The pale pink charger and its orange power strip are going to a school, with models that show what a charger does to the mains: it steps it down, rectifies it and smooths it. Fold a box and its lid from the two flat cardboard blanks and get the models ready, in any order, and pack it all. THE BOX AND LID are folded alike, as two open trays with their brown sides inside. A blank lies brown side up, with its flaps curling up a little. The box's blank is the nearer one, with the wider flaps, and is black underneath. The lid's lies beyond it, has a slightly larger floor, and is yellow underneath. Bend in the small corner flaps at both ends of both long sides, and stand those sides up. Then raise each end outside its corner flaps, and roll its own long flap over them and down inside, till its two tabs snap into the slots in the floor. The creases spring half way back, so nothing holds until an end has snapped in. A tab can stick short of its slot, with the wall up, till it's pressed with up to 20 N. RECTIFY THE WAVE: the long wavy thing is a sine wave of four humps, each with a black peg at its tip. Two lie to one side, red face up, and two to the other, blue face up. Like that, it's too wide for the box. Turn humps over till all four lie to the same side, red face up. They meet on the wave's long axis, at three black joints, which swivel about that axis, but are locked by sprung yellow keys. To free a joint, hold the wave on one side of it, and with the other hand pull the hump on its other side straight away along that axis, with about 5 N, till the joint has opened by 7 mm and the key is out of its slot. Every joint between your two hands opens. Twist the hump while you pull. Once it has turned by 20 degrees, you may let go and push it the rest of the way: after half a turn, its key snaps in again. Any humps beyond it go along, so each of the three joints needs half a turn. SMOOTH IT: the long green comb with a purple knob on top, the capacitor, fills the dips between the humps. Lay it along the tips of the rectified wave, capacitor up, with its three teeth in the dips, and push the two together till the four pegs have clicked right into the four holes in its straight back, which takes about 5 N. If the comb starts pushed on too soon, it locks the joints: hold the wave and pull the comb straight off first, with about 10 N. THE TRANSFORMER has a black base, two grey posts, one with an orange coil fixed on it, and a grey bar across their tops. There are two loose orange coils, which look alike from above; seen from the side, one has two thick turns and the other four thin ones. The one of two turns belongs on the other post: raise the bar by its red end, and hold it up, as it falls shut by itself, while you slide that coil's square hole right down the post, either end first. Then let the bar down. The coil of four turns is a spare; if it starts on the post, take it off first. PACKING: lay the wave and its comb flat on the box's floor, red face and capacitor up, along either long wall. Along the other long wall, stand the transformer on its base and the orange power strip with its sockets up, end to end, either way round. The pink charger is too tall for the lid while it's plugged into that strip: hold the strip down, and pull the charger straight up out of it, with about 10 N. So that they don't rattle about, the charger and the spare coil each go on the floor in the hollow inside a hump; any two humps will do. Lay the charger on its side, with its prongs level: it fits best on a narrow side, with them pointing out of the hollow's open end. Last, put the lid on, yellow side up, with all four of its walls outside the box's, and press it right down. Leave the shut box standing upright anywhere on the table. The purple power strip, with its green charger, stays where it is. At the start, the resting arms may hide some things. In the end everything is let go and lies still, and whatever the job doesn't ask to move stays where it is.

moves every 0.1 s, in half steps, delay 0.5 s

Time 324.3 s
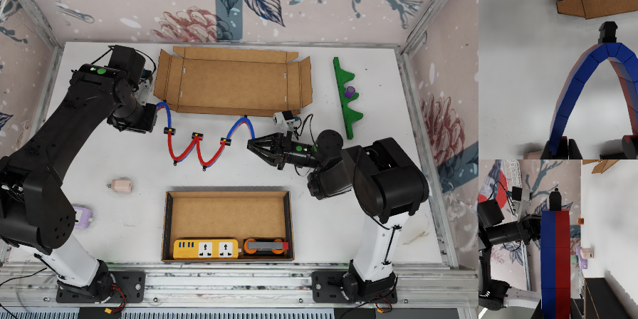C568 R505686337402499520498600497017 L441686349503598519598501481013

R500504492505496497490 L502494500
R500506492505496497490 L502494500
R500504492 L504496501
R500504494 L504494501
R500506494 L504494501
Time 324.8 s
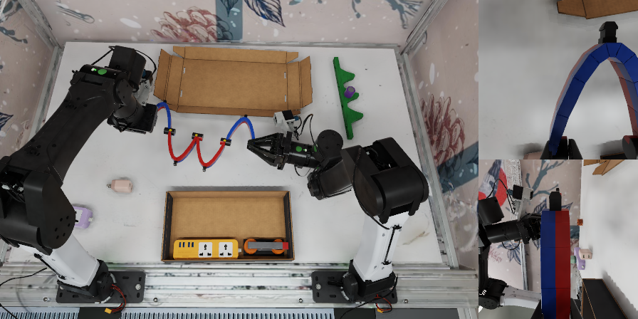C568 R505686337402499520499600500017 L441686349502598519598501481013

R500504492 L504494501
R500504494 L504494501
R500504494 L502494500
R510502486505496497490 L496494501
R520498480504494499490 L487494501500500498490
R528498478504494499490 L479494503
R531500475504492499490 L472494505
R536498474503492497490 L466494506
R538498475503494497490 L457494507
R531498477502494499490 L459494508
R522500479504492499490 L465494508
R515500481504492499490 L472494505
R513500481504492499490 L474494506
R513500481504492499490 L474494506
R515500481504492499490 L472494505
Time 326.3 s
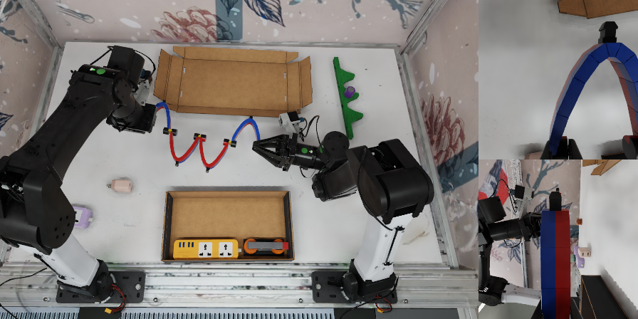C568 R509686336402499520499600500017 L440686349503598519598501481013

R515500481531494493490 L472494505
R513500481557494488490 L472494505
R513500481578494485490 L472494505
R513502481589494482490 L474494506
R513502481596494481490 L476494504
R513502481598494480490 L476496504
R505504489585496481490 L485496502503496505490
R497506495570498483490 L491494502503496505490
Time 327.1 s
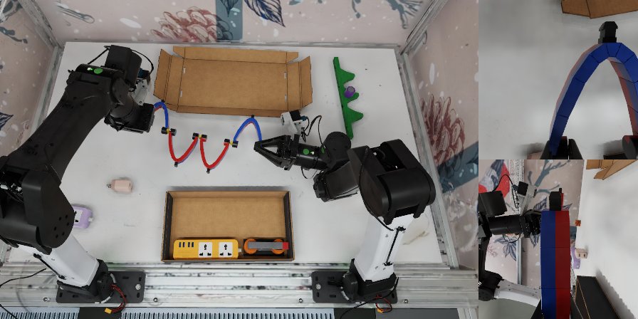C568 R510686336402499520502599512017 L439686349503598519598500480013

R497508497549498488490 L492496500503496505490
R490512498538498489490 L498494500503496505490
R491516496531498491490 L504494499503496505490
R493516496525498492490 L507494498503496505490
R495516497527498490490 L509494498
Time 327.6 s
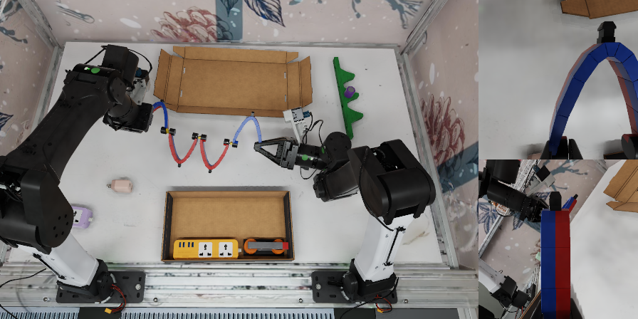C568 R509685336402499520511579560017 L439686349505598518598499480013

R493516496532498490490 L511494499501498504490
R493516496532498490490 L511494497
R495516497564500485490 L511494497
R497518495594500479490 L509494498
R499518496620500473490 L507494498
